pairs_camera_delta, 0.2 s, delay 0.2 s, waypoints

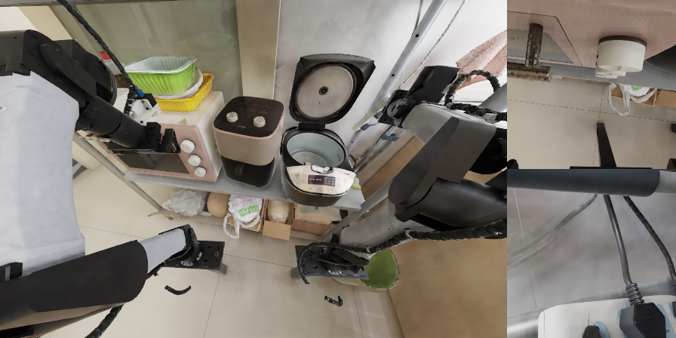R 500 -229 517, 45 -44 78, -14 83 54, 0. L -256 -52 391, 4 23 97, 100 0 -4, 93. Camera 557, -3 -65 -76

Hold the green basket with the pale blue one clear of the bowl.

R: position x=-10 y=+23 z=-19 rotation rx=-0.6 ry=+1.7 rz=+2.1
